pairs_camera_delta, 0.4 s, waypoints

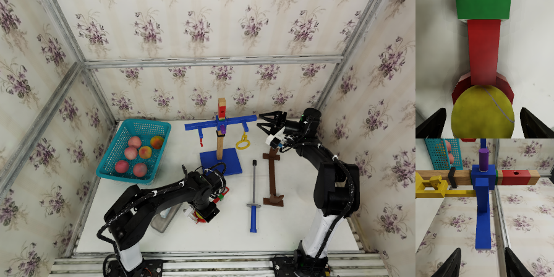R 221 -73 879, -94 -27 23, -1 -63 -78, 50. L -20 300 889, 4 61 79, 72 53 -45, 86. Camera 923, -1 -63 -78

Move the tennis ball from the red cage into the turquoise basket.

R: position x=+0 y=+0 z=+0 rotation rx=+0.3 ry=-0.3 rz=-0.3 grip=+1 | L: position x=+0 y=+2 z=+4 rotation rx=-0.7 ry=-0.8 rz=+0.6 grip=+1
